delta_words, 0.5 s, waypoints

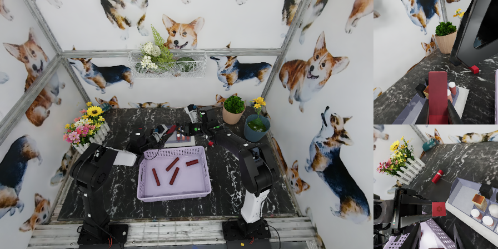R -33 702 556, -83 43 35, 55 58 60, 42. L -88 744 564, 78 12 61, 58 23 -78, 20. Camera 889, 0 77 64, 100 0 0

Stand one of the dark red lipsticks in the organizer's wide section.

R left 16 down 4 away 14 tipaway 1 cw 1 tipleft 1 open 1 L right 0 tipaway 0 close 13
